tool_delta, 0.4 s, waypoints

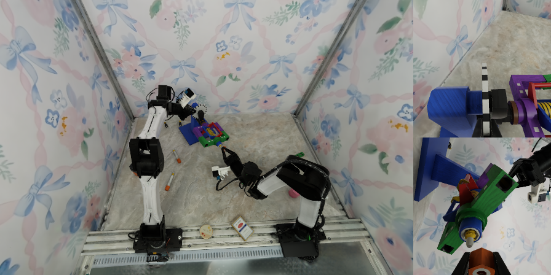R 93 699 475, -51 -4 86, -32 -92 -23, 21. L -65 624 676, 74 50 45, 52 0 -86, 5. Camera 859, 1 78 62, 100 -1 0

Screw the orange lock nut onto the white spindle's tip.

R506488500504501498479 L500500499500500500495
